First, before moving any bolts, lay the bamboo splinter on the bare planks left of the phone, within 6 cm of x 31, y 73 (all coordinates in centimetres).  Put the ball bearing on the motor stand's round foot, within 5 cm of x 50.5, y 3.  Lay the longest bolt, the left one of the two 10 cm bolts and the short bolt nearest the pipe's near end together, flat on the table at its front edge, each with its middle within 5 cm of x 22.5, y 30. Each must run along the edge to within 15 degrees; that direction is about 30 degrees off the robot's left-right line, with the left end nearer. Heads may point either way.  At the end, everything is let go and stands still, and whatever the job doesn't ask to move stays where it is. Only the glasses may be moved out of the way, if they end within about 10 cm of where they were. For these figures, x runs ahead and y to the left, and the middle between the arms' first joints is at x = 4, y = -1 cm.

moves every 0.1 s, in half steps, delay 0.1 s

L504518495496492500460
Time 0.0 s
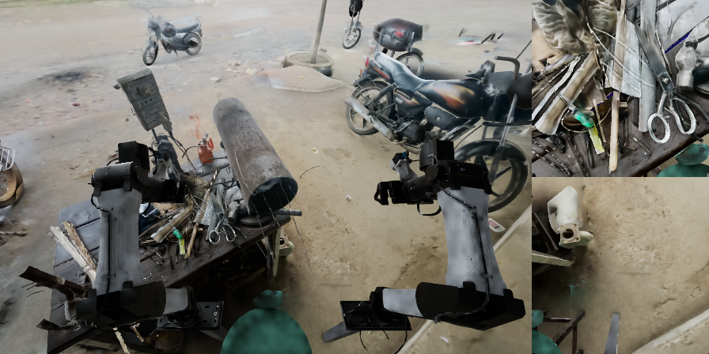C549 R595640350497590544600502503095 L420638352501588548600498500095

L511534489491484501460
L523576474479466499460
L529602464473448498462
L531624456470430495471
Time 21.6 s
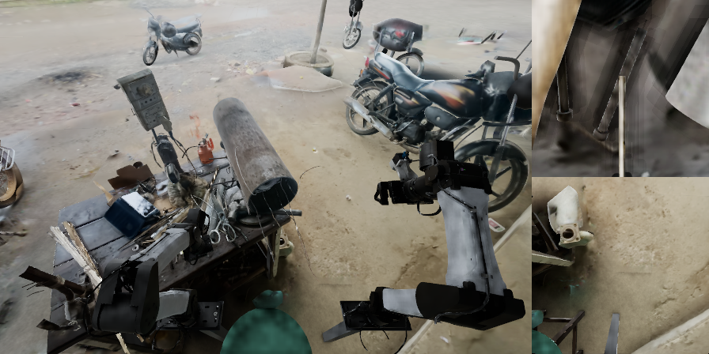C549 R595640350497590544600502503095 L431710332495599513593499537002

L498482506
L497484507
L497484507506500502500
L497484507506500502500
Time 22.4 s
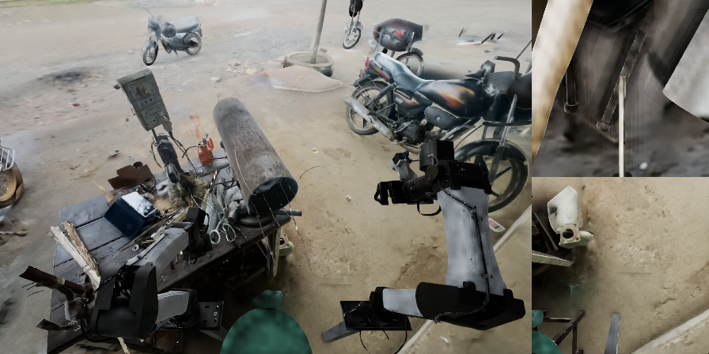C549 R595640350497590544600502503095 L431708332495599515593499538002

hold
hold
hold
L501488503
L501474503
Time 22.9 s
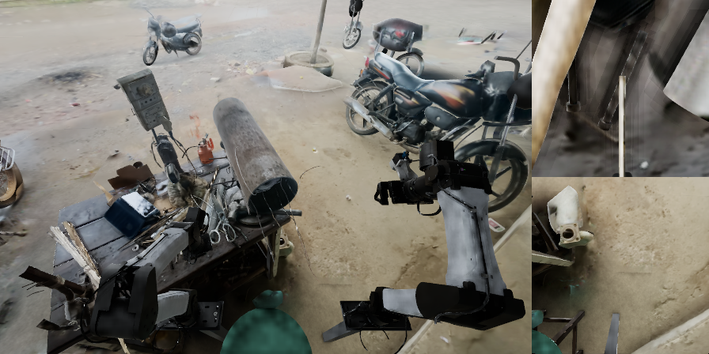C549 R595640350497590544600502503095 L431707332494599515593500538002

L491446501
L481428499500496500500
L445434494497488501500
L410452490494480500500
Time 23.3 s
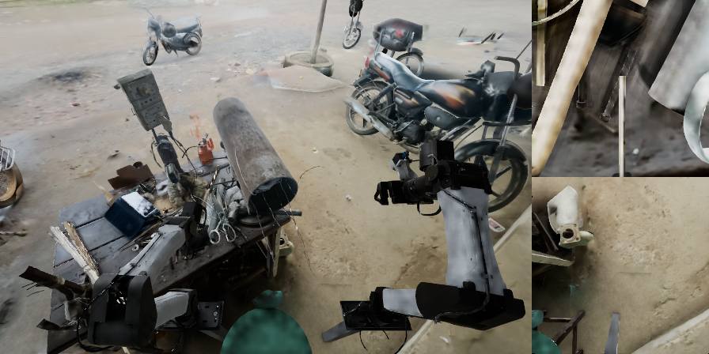C549 R595640350497590544600502503095 L428696336494598520591498541002

L375482485490474498500
L363498489490476498500
L357510500493478495500
L355512510497478497500
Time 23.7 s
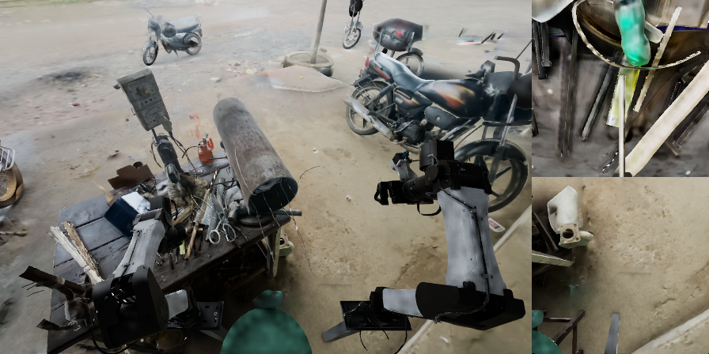C549 R595640350497590544600502503095 L405693333488598513579501561002

L350510518503478497500
L347508526506478500500
L343508526508476501500
L343510526508474501500
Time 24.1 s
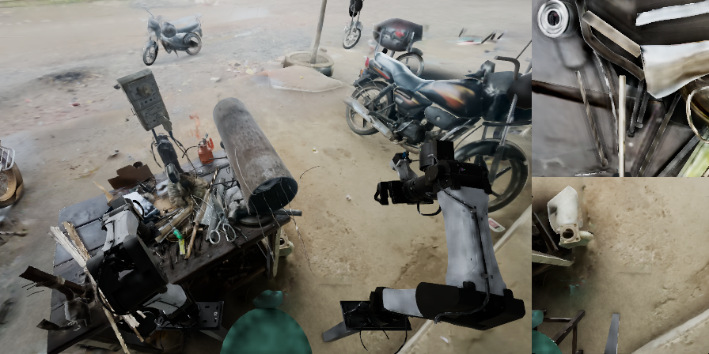C549 R595640350497590544600502503095 L379694335486599510566502575002

L341512526506472500500
L340514523506470500500
L345518521505470498500
L352520513505470498500
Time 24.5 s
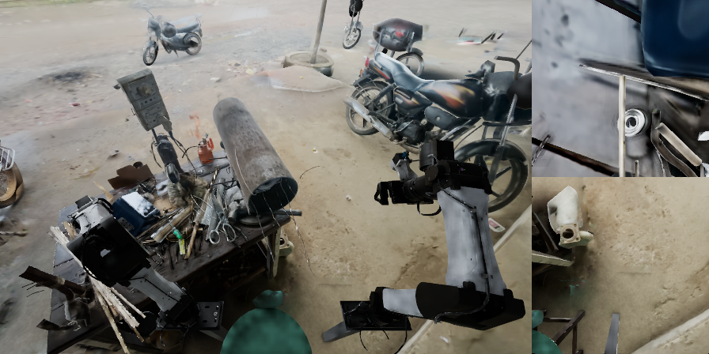C549 R595640350497590544600502503095 L351693339481598509552502585002

L376534507502476494500
L399546502501482492500
L440568501500490489500
L467584498500496489500
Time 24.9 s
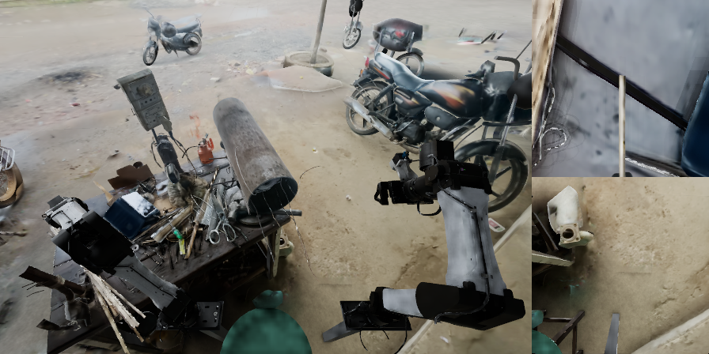C549 R595640350497590544600502503095 L331696341479597509543501591002

L491588496501498492500
L493584502
L498574499
L498566499
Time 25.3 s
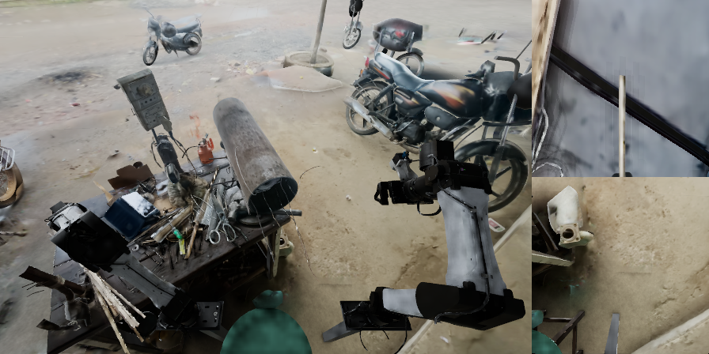C549 R595640350497590544600502503095 L330705340481598507542501591002

L498556499
L498548499502500494500
L501542498502500494511
L503540497501500492511
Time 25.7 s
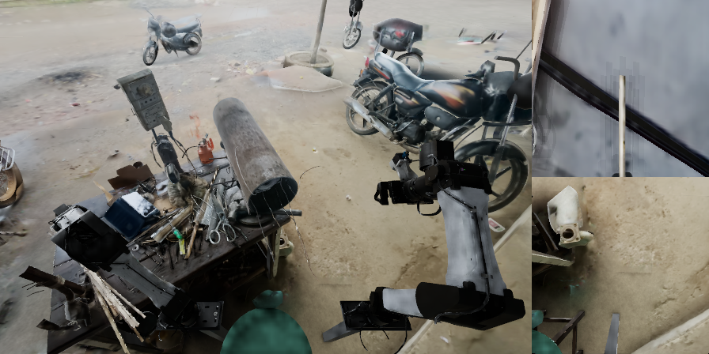C549 R595640350497590544600502503095 L330707341480598508542501591007

L504538495501500492506
L506538496501500492500
L506536496503500493500
L504530495502500494500
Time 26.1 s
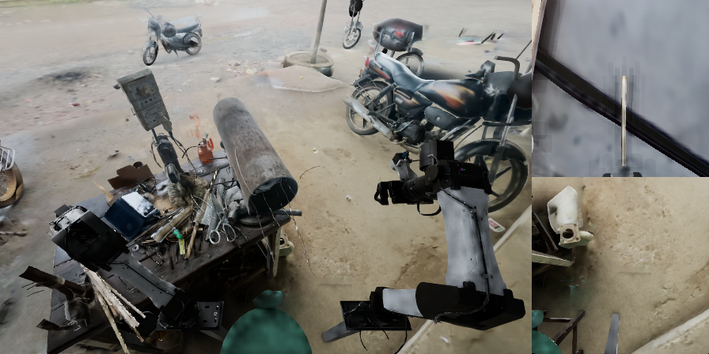C549 R595640350497590544600502503095 L330709340481598508542501591013

L504520495501500496507
L503510499501500498507
hold
hold
